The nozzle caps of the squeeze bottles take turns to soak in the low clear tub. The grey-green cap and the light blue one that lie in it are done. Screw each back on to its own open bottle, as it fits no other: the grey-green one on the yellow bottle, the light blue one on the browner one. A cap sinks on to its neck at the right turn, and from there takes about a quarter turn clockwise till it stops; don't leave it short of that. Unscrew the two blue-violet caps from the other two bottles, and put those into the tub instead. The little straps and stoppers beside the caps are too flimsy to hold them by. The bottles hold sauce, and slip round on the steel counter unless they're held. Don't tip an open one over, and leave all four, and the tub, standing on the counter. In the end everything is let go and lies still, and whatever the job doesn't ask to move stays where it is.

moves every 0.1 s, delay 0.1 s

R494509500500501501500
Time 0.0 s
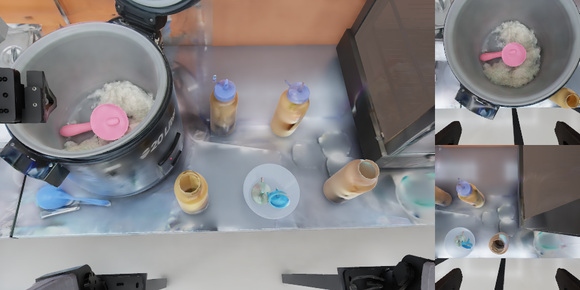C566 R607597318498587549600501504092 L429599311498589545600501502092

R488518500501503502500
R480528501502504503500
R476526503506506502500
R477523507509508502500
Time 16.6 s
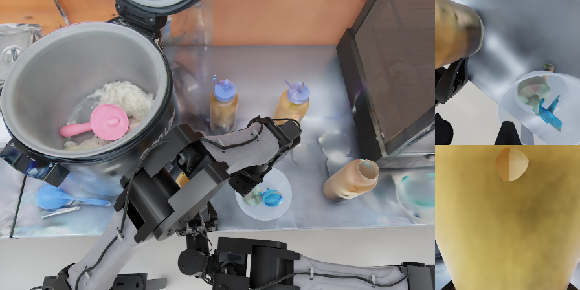C566 R489706301486506599599500515074 L521689303488599492570514570000

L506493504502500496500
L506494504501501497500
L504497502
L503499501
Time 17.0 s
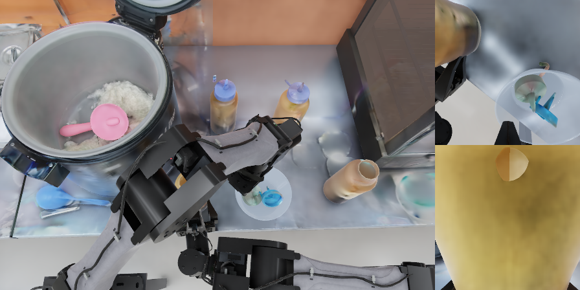C566 R489706301486506599599500515074 L522687304490599494570512570000

L503500501
L511500500502499501540
L519501500505498503540
L529504499509495507540
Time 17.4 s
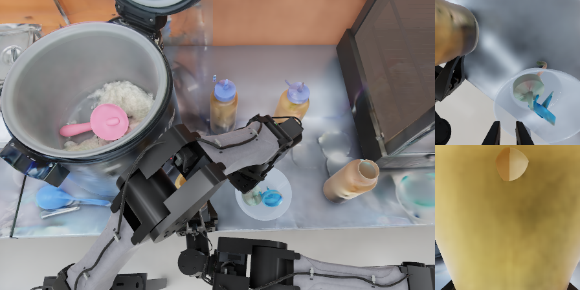C566 R489706301486506599599500515074 L524686305491600495571509570028

L531513492510492513530
L515523488506492516521
L503528487505490519507
L495526490505489520500
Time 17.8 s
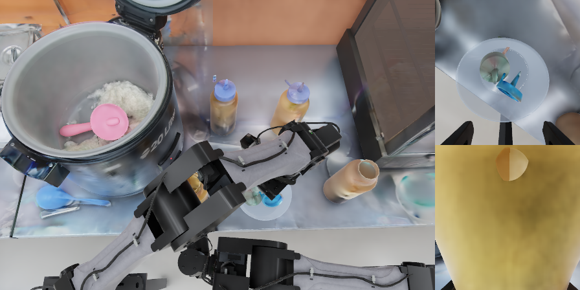C566 R489706301486506599599500515074 L540684305493599507570500571069

L493521496505490518500
L487525496503492516500
L482529493501494515500
L482532494501495513500
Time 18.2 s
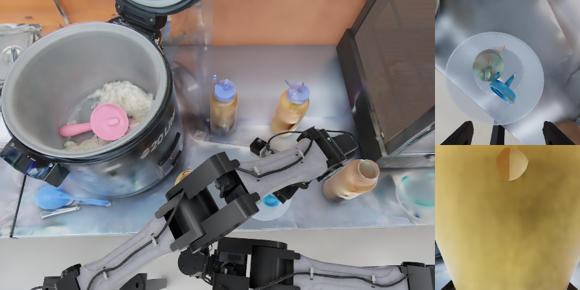C566 R489706301486506599599500515074 L544686306486598512565500576069

L483531495501496512500
L484529495500497511500
L485528495500497510500
L485529495500498509500
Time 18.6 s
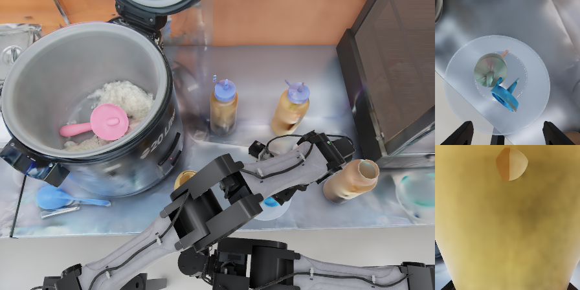C566 R489706301486506599599500515074 L543689306483598513564501577069

L485528495500498509500
L484526495499498509500
L483524494498498509500
L483525494498498509500
L483525494498498509500
L484524494498498509500
L484524494498498509500
L484524494498498509500
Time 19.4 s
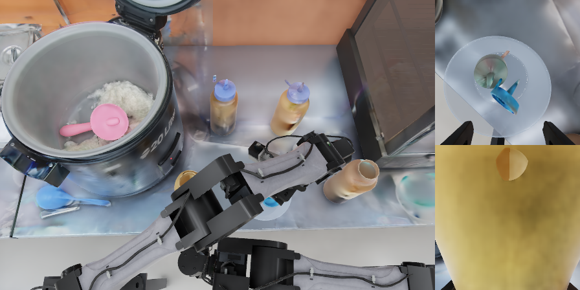C566 R489706301486506599599500515074 L543690306482598513563502577069

L485521495499498508500
L488512496500498506500
L492503497500499504500
L495500497
